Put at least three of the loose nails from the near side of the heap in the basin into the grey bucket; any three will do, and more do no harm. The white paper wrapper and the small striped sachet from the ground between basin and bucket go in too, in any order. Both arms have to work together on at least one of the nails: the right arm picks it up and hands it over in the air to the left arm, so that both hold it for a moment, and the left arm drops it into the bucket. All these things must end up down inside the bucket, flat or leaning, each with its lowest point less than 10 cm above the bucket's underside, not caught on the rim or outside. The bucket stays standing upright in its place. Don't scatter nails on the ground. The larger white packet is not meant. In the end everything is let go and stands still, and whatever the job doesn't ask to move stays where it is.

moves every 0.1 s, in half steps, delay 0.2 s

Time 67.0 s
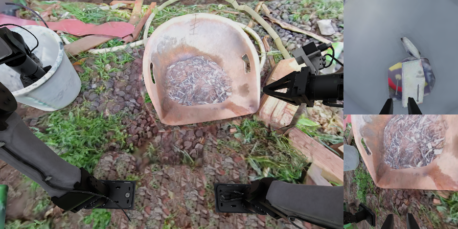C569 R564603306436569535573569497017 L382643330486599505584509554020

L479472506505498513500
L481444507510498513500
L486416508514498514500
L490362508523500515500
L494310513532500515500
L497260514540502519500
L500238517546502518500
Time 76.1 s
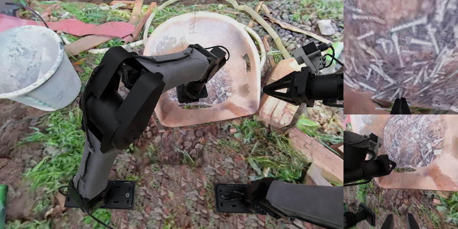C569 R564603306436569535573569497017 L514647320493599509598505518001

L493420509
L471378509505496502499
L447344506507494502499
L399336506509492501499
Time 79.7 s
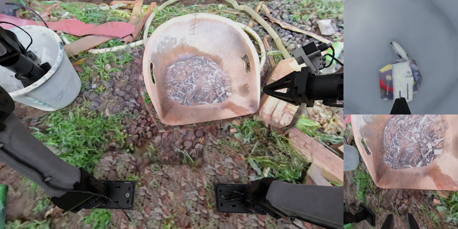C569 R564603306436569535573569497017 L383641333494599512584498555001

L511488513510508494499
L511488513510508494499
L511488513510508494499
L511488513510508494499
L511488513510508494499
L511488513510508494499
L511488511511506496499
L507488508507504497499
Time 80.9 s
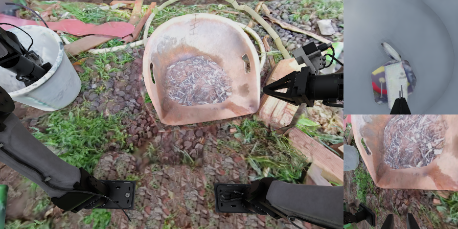C569 R564603306436569535573569497017 L385642334498599515585494552001

L500482504
L500480504
L498480505
L498480505
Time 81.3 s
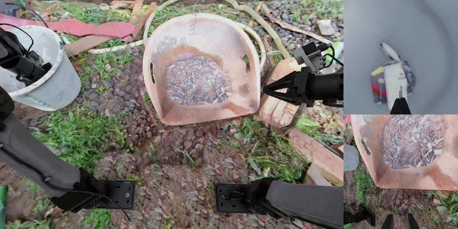C569 R564603306436569535573569497017 L385642334498599516585493552001

L500480504505500502520
L500480504503500503520
L499480503503500503514
L500480504
L500480504
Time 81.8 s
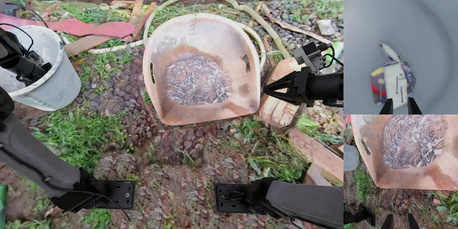C569 R564603306436569535573569497017 L385642334498599516585493552020

L500480504
L499450503506500504500
L498420501509498507500
L497364499514498514500
L495314498521498520500
L494282496522498523500
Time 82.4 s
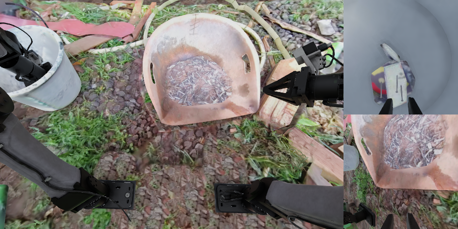C569 R564603306436569535573569497017 L385640334498599517585493552020

L493272492523496525500
L500290478518496523500
L509312462510494520500
L530356428501494514500
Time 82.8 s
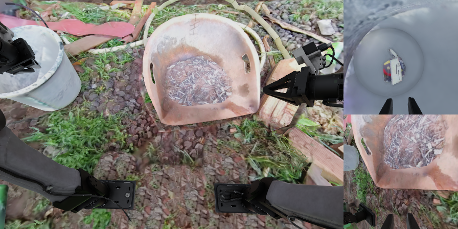C569 R564603306436569535573569497017 L384614336490595529586494551020

L547388402497494510500
L561434383491496506529
L565468382488496503529
L550494405487496501515
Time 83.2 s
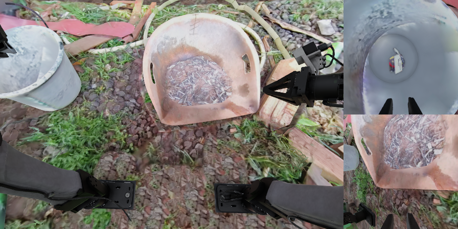C569 R564603306436569535573569497017 L386591331483592535586496551020

L535502432490496502500
L517498461493496503500
L509492475495498504500
L502486484498498507500
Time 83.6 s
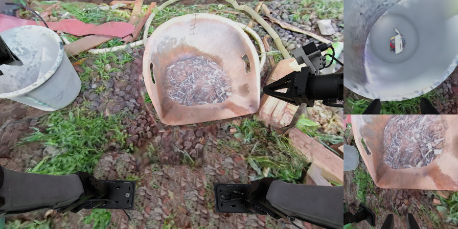C569 R564603306436569535573569497017 L395588316484593532585497552049

L503486486498498507500
L503486486498498507500
L503486486498498507500
L503486486498498507500
L503486486498498507500
L503486486498498507500
L503486486498498507500
L501488487500496504500
L503492490
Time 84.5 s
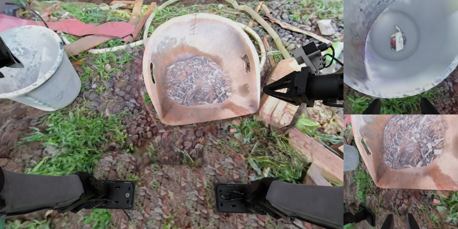C569 R564603306436569535573569497017 L395588314484594530585498552049

L502498495
hold
hold
hold
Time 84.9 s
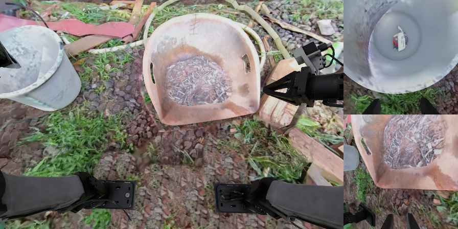C569 R564603306436569535573569497017 L395587313482594530585499553049

hold
hold
hold
hold
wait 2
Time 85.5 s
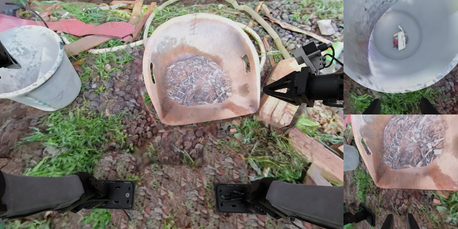C569 R564603306436569535573569497017 L395587313482594530585499553049

hold
hold
hold
hold
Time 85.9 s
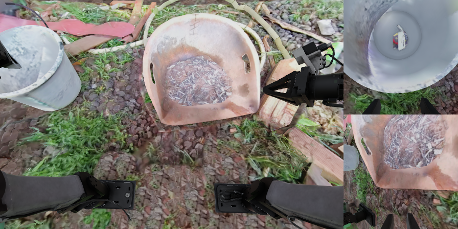C569 R564603306436569535573569497017 L395587313482594530584499554049

hold
hold
hold
hold
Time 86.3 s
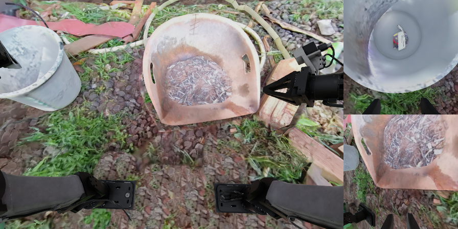C569 R564603306436569535573569497017 L395587313482594530584499554049

done
